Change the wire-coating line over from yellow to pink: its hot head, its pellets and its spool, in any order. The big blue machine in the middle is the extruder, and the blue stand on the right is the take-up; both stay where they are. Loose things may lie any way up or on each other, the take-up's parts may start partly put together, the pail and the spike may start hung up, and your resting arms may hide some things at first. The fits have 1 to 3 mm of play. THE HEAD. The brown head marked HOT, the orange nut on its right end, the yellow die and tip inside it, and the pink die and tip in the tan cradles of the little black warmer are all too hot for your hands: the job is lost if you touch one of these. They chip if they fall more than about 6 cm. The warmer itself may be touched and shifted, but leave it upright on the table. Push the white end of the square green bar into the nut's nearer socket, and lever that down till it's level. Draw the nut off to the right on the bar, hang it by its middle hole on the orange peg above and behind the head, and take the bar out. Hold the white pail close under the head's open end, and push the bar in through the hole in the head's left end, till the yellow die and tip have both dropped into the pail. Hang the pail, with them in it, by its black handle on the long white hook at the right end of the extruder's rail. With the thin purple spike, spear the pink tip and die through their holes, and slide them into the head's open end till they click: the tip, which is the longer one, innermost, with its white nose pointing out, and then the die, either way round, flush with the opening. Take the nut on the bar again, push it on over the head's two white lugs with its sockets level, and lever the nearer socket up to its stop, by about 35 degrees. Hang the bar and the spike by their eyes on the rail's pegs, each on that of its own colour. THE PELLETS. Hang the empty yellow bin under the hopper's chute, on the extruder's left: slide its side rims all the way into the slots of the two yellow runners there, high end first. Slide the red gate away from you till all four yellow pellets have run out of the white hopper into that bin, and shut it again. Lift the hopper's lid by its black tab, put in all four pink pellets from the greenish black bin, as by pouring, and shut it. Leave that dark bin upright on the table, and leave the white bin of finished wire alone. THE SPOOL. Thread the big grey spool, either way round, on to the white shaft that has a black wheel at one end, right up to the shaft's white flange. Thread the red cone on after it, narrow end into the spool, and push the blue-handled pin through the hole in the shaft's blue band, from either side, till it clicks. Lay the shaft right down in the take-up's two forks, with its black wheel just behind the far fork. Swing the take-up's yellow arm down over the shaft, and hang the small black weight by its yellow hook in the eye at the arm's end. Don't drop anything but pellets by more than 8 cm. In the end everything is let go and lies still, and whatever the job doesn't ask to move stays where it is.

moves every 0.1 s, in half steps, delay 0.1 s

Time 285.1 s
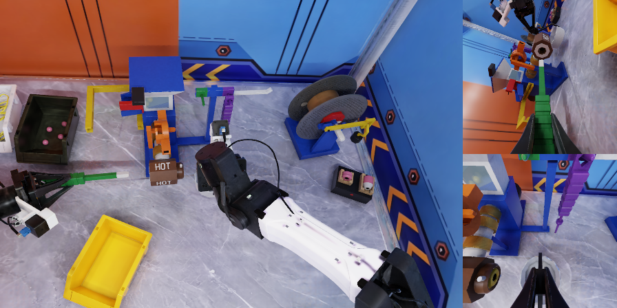C559 R516670347488561578599499517012 L438679333586511549508593465020

R493464498511502498490
R489466502511502498490
R485464505511504501490
R482466507511504501490
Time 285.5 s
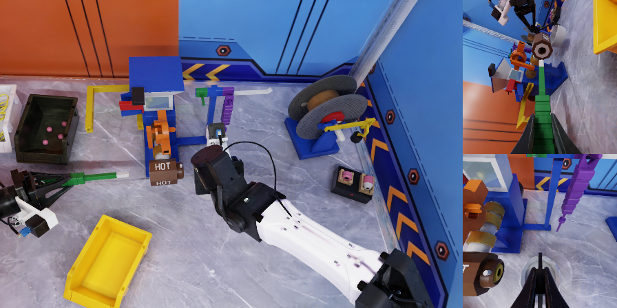C559 R514670345488561578598498517012 L438679333586511549508593465020

R484466509511504501490
R488464510511504501490
R494462511511504501490
R498460513511504501490
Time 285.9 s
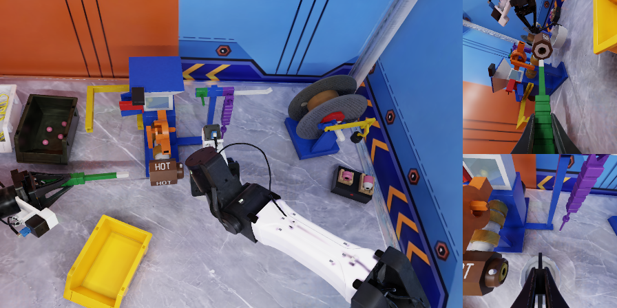C559 R513671345488561578598498517012 L438679333586511549508593465020

R498460513511504501490
R498462510511504501490
R498468510510502499490
R498480504507502499490
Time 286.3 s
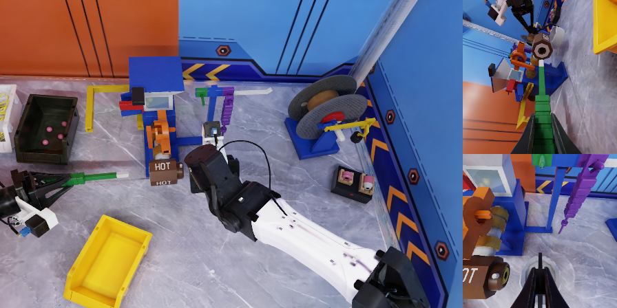C559 R512667346489559580599498515012 L438679333586511549508593465020

R500486503
R500490503
R498492501
R498494501
